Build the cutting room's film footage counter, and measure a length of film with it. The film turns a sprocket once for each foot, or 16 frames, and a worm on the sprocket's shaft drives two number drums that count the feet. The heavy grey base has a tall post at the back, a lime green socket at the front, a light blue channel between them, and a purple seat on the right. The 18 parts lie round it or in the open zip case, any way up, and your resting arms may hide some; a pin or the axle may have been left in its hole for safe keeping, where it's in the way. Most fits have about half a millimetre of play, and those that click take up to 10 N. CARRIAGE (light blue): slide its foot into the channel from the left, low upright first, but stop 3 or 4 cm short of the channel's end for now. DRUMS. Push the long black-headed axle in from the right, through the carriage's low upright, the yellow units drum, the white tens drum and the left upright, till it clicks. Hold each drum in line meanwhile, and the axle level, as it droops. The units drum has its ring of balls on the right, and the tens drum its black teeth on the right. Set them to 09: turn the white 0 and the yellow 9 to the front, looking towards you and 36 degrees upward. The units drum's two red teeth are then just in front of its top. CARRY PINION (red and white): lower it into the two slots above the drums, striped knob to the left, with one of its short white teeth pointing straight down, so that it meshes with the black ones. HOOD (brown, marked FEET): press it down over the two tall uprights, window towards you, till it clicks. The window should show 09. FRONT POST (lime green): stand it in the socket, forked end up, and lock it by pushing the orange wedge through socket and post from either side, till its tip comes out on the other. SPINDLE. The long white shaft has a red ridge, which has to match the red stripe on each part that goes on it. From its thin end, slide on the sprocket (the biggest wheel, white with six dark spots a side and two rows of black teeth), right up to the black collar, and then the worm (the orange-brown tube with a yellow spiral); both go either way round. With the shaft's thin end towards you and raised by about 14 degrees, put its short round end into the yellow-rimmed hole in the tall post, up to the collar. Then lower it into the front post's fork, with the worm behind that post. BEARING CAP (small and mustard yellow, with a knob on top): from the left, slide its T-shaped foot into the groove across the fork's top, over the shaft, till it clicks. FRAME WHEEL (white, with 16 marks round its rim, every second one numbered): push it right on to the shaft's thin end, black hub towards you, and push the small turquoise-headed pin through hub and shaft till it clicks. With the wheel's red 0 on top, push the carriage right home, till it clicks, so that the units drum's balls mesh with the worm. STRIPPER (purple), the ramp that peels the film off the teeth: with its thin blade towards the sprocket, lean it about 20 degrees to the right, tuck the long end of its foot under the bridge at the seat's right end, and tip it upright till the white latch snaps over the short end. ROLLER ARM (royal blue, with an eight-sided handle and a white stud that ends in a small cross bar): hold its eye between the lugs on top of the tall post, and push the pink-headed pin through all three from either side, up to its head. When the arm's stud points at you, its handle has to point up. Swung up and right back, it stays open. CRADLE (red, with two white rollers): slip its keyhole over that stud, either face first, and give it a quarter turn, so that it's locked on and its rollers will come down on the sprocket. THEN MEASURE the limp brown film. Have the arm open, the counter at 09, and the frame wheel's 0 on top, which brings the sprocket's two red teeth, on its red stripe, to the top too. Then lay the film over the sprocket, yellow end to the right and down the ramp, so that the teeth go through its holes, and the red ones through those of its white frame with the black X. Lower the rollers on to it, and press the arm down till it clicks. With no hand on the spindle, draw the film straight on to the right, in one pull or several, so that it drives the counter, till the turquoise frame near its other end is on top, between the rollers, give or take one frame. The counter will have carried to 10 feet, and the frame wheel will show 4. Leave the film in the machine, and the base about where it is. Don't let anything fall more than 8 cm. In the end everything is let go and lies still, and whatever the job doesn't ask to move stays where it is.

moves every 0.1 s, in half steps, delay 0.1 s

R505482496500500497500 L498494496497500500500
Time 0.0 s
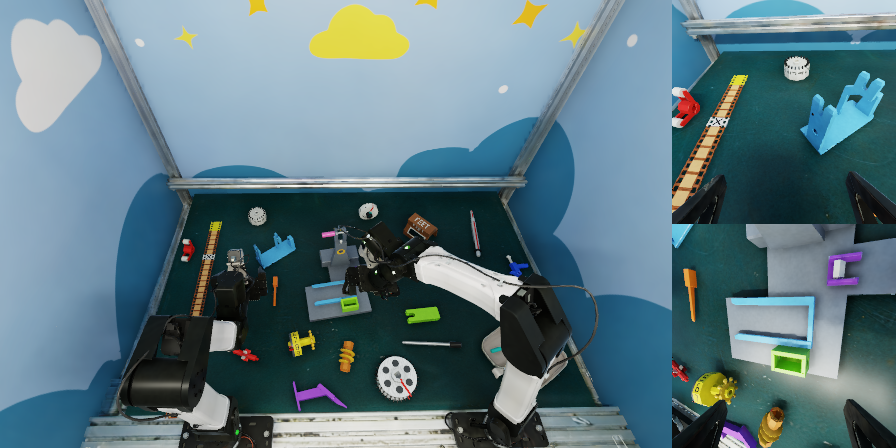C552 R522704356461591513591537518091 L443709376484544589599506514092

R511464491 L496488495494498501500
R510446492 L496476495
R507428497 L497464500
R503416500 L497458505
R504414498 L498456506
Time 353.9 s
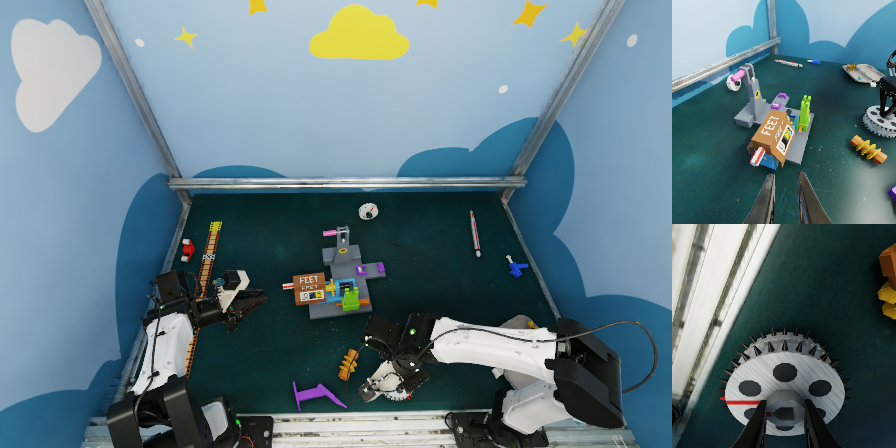C552 R546717308499600500445499583029 L466683343583529548550502413016

R500498500500500500472
R500500500500500500472
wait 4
R506482495497500498490 L502504497503504510540
R514464490495500494490 L505510493508508520540
R508448489491502499490 L509506491514514529525
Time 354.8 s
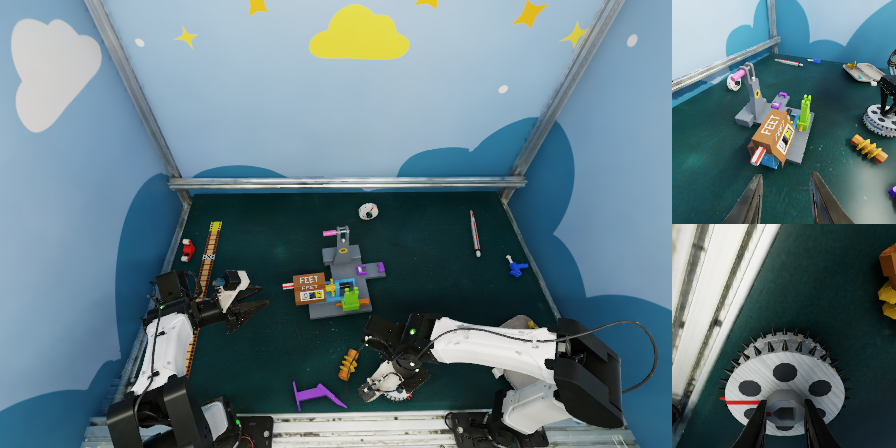C552 R547716307500600499444501583029 L466684343582531548549504413056

R495436489489504505490 L513498492519518535505
R483434496484512516490 L520486489526520540500
R480436501477518518490 L523484485526520543500
R474438513472526522490 L528482481528520544500
R464436516468530524490 L528480485528520544500
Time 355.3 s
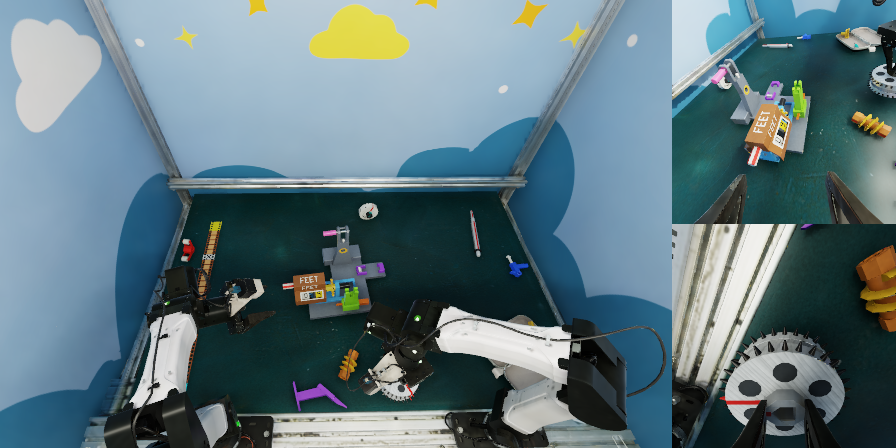C552 R545707308494599489452507587029 L471684340580543542535524409060

R455440522466532527490 L528482485527518546500
R449448523462532527490 L528482485527518546500
R447452526460532526490 L528482485528516547500
R443452529459532527490 L526480487529516545500
R440450529459534530490 L525480488529514545500
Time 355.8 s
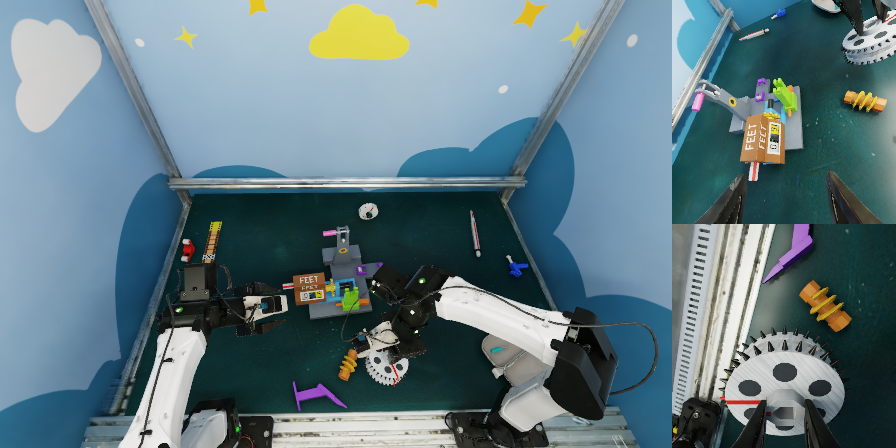C552 R537699315475593474471519594029 L479682335572557539511546412060

R439450531458534532490 L525478493529512545500
R439450531460534533490 L525478493529512545500
R437450534460534533490 L525476496529512545500
R439452535461534534490 L524476497532512545500
R435452540461534534490 L524476497532512545500
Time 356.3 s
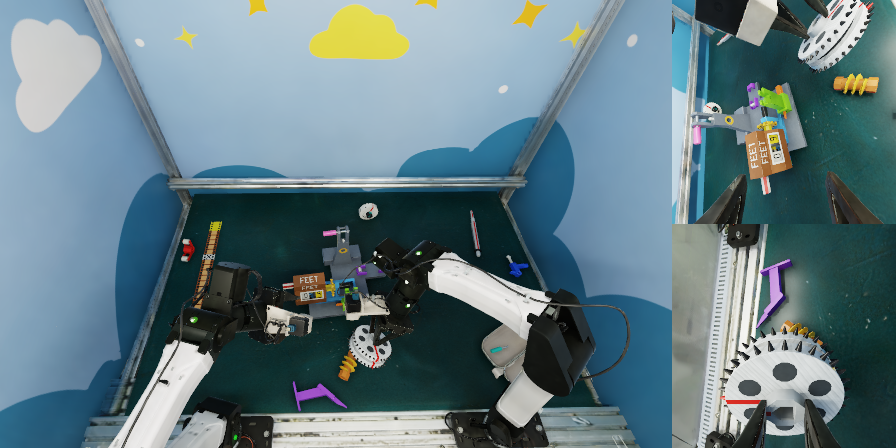C552 R528693323455581462489537592029 L488679331562568538484559421060

R442456537464532533490 L523476499535512544500
R447458536468530531490 L523474502536512543500
R458464529474524530490 L524476504536512543500
R464466523479520527490 L527476507534512541500
R472474515484514523490 L527478510536514540500
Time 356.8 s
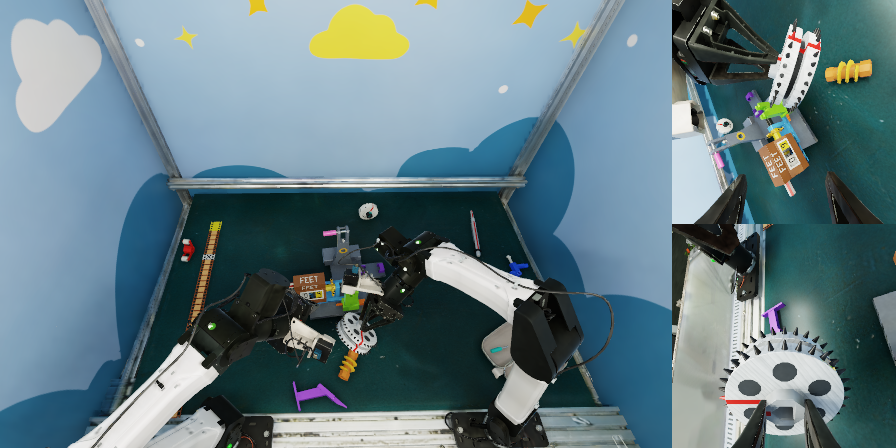C552 R522690328439568459501552585029 L496677326551575543456565438060

R483482507485510518490 L531480512537514538500
R488488504490506515490 L531486515535516534500
R489486502492504514490 L531484515529514528500
R488484504496502512490 L521478519525510517500
R488484504496500512490 L518482520520506509500
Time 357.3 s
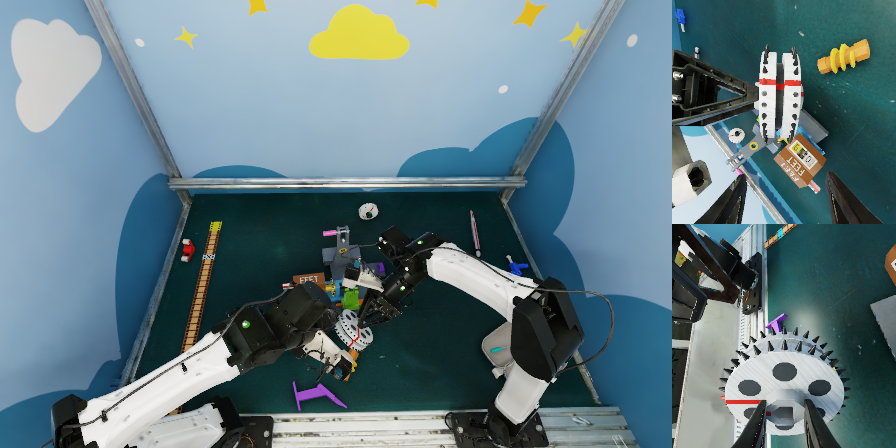C552 R521690329435564459504557582029 L503679326539579547435560454060

R489482502496500512490 L517486522517504504500
R490484503498500510490 L521486519515504503500
R492490504500500507490 L519492518512504501500
R495494504 L515494518510502500500
R498496503 L512496518508500499500
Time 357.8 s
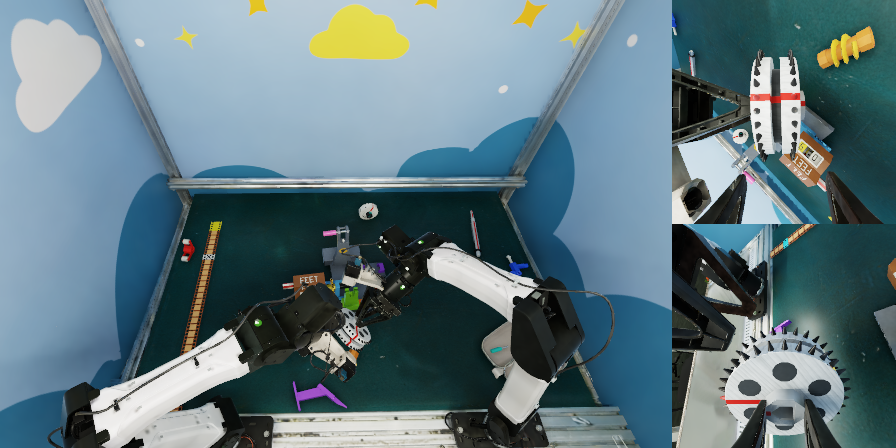C552 R520688329432560458501558581029 L505680327537579549431559458060

L509502519
L507506517
L507502515
L506494512
L505492513
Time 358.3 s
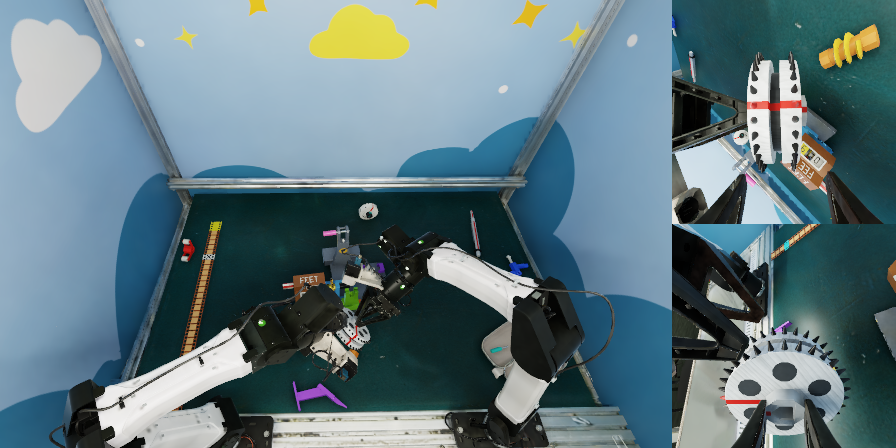C552 R520688329431559458501558581029 L506682328537579549431559458060

L504492512
L505494511
L501496508
L501498506
hold
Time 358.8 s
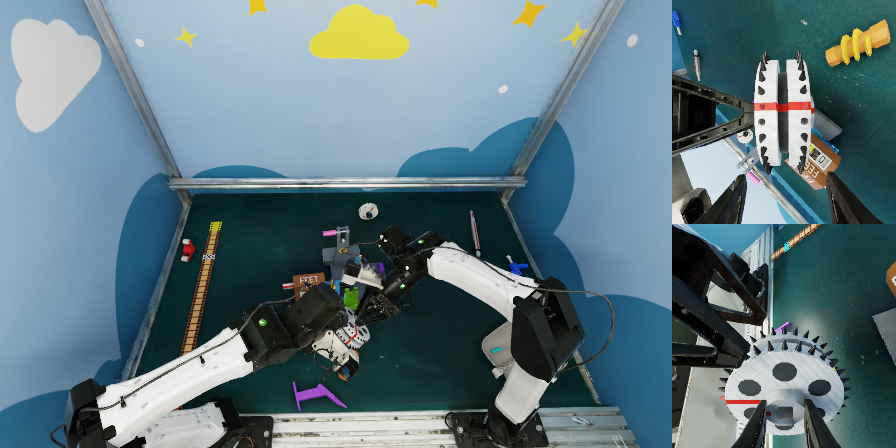C552 R520687329431559458501558582029 L506681329538577551431560460060

hold
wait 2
L507504507
L516510516501500498500
L519518521
L521520519
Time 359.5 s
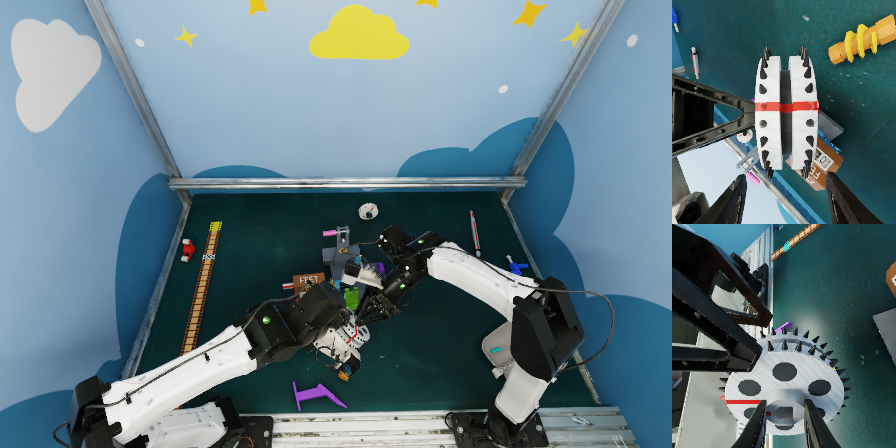C552 R520687329431559458501558581029 L508682331537577552431560459060

L514514512
L513514509
L510512510
L510518510
L508514506
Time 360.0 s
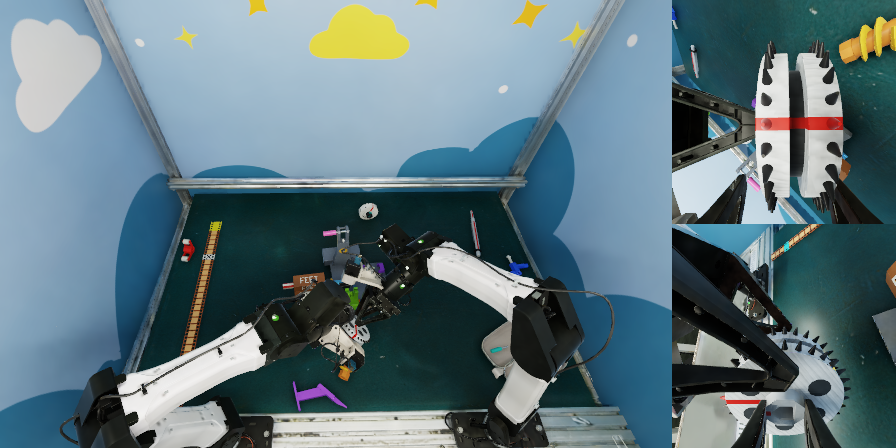C552 R520687329431559458501558581029 L509686334537577553432561460060

L508514503
L506514502498502499500
L504518501496502499500
L504518501
L504514498
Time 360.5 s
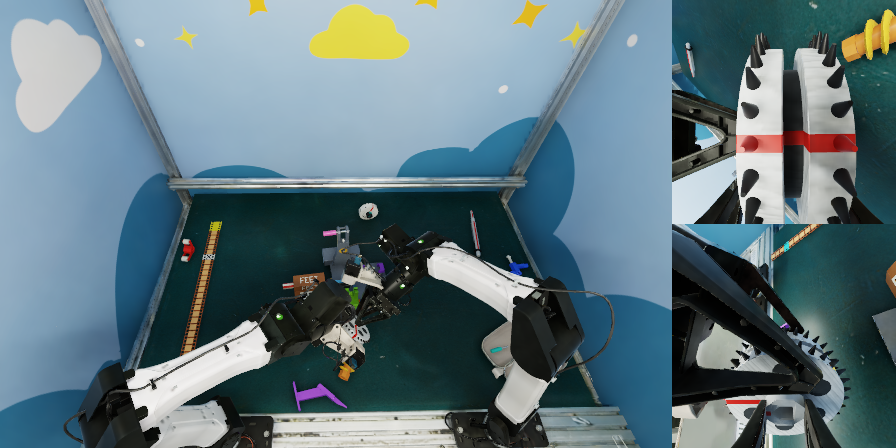C552 R520687329431559458501558581029 L509688335536577553432560459060

L506508495
L506506495
L506504495
L505504493
L505506493
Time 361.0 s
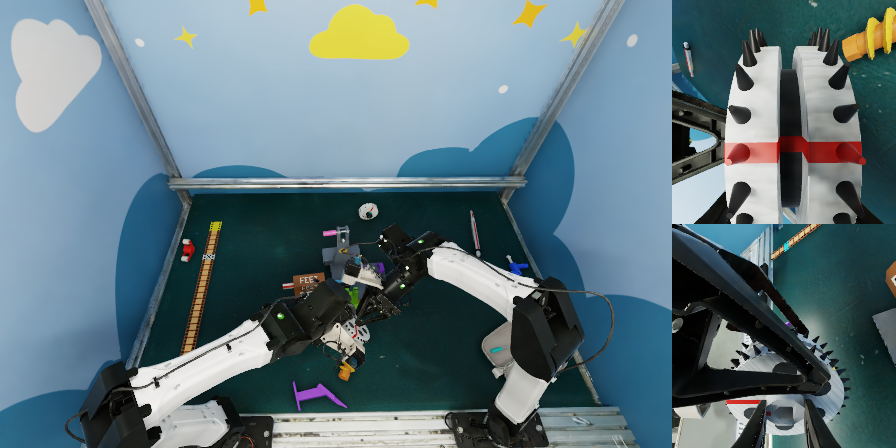C552 R520687329431560458501558582029 L510689336537577553432561459060

L505504493
L503504495
hold
hold
L501500498499500502460
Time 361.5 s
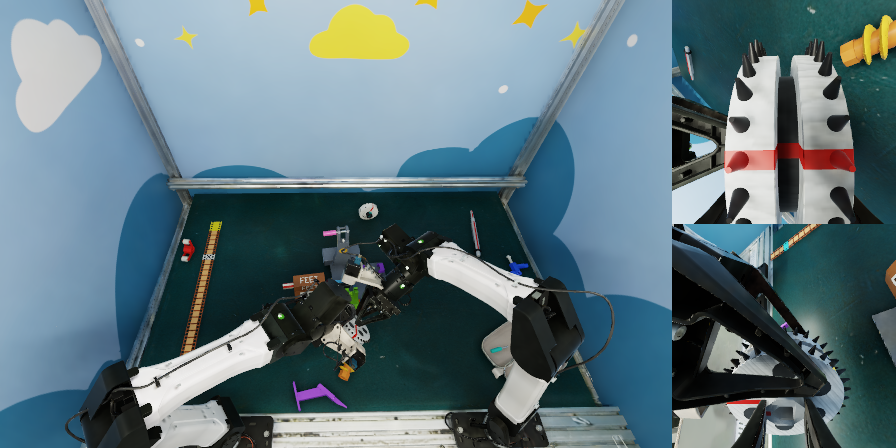C552 R520687329431560458501558582029 L510689335538577551432560459060

L500500500499500502460
L500500500500500503460
L501496498500500500468
L500496500500500500468
L500496500500500500468
